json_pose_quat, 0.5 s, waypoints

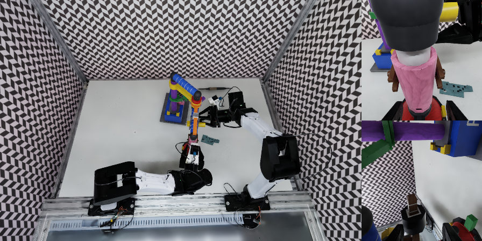R 353 -100 173, 11 92 -37, -4 -36 -93, 46. L 218 -61 136, 96 -15 -23, -16 -99 -2, 51. Camera -92 19 943, 49 -3 -87, -3 -100 2
{"right": {"position": [0.353, -0.100, 0.173], "rotation": [0.562, -0.825, 0.050, -0.033], "gripper": 0.046}, "left": {"position": [0.218, -0.061, 0.136], "rotation": [0.043, 0.782, -0.068, 0.618], "gripper": 0.051}}

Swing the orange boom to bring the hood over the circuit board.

{"right": {"position": [0.346, -0.133, 0.195], "rotation": [0.565, -0.823, 0.039, -0.041]}, "left": {"position": [0.188, -0.052, 0.152], "rotation": [0.040, 0.779, -0.056, 0.624], "gripper": 0.052}}
